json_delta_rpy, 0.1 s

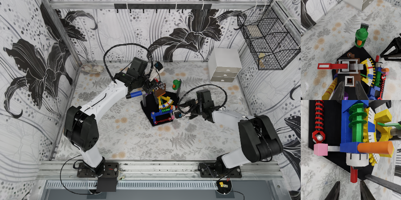R 323 -133 69, 44 56 -70, 74 22 64, 32. L 385 20 220, 42 -57 -71, -81 -59 0, 16. Camera -125 39 903, 52 1 -86, 0 -100 -1

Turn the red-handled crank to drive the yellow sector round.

{"right": {"position": {"x": 2.0, "y": 3.1, "z": -3.0}, "rotation": {"roll": 0.2, "pitch": -0.1, "yaw": -0.2}}, "left": {"position": {"x": -1.3, "y": 1.4, "z": 2.9}, "grip": 0.18}}
